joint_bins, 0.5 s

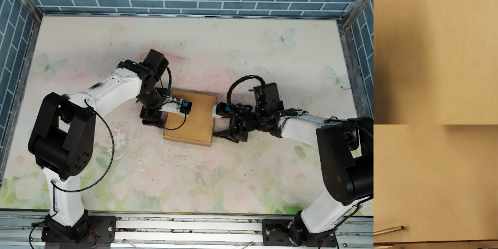R joints 17 106 47 -3 -45 -54, 313 -88 19, 11 78 -62, 99 -15 -1, 59. L joints -26 120 86 -50 16 74, 342 84 19, -6 -28 -96, -99 15 2, 71. Camera 0 9 839, 36 0 -93, 2 -100 0

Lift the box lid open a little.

115 105 122 98 123 111 166 139 127 120 139 158 137 218
